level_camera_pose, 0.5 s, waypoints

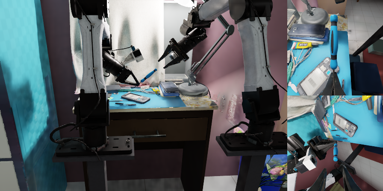R 81 209 894, -77 62 -13, 62 71 -33, 33. L -27 291 878, 77 63 11, 16 -2 -99, 2. Camera 380, 0 37 93, 100 -1 0
R520552474423562487562571467033 L493573469577563511516498401002

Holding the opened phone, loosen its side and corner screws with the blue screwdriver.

R520552474423562487562571467032 L493572469576564512516499401000
